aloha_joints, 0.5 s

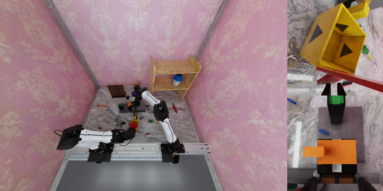R joints 34 136 125 -61 -25 -54, 401 53 97, -3 50 -86, 100 3 -1, 59. L joints -78 76 30 -9 -26 -105, 132 30 64, 53 -42 -74, 38 -67 64, 11. Camera -111 -54 898, 62 0 -79, 0 -100 0
[-1.364, 1.326, 0.525, -0.165, -0.457, -1.826, 0.12, 0.595, 2.378, 2.181, -1.058, -0.443, -0.940, 0.64]

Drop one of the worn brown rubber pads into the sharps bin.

[-1.364, 1.327, 0.525, -0.169, -0.457, -1.826, 0.11, 0.595, 2.375, 2.176, -1.061, -0.445, -0.950, 0.42]
